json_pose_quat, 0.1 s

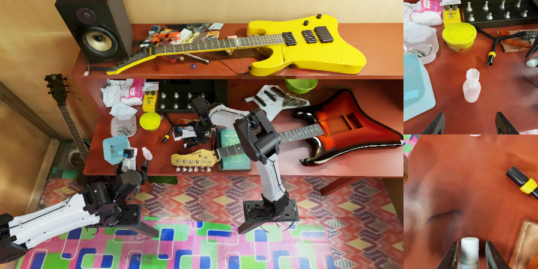R 294 21 25, -20 59 -78, 95 32 -1, 31. L 186 203 95, 85 -16 -51, -18 -98 0, 56. Camera -148 -45 931, 47 0 -88, -3 -100 -1
{"right": {"position": [0.294, 0.021, 0.025], "rotation": [0.269, -0.551, -0.767, -0.188], "gripper": 0.031}, "left": {"position": [0.186, 0.203, 0.095], "rotation": [0.045, 0.864, -0.080, 0.495], "gripper": 0.056}}

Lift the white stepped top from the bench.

{"right": {"position": [0.292, 0.021, 0.043], "rotation": [0.177, -0.575, -0.788, -0.128], "gripper": 0.030}}
